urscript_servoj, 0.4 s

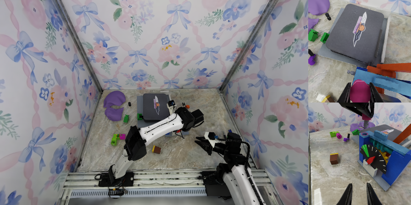R joints -8 27 12 -20 -63 -34, 179 -180 157, 49 83 -26, 86 -50 0, 23. L joints -64 122 123 -85 -45 -81, 298 -21 223, 66 25 -71, 35 -94 -1, 27. Camera -116 85 900, 62 -1 -78, -1 -100 0
servoj([-0.1410, 0.4782, 0.2078, -0.3557, -1.0998, -0.5913]) # right
rq_move(191) # right
servoj([-1.1129, 2.1295, 2.1408, -1.4794, -0.7830, -1.4170]) # left
rq_move(180) # left

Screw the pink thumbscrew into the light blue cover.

servoj([-0.1410, 0.4800, 0.2078, -0.3587, -1.0998, -0.5913]) # right
rq_move(192) # right
servoj([-1.1126, 2.1132, 2.1030, -1.4530, -0.7786, -1.4194]) # left
rq_move(215) # left
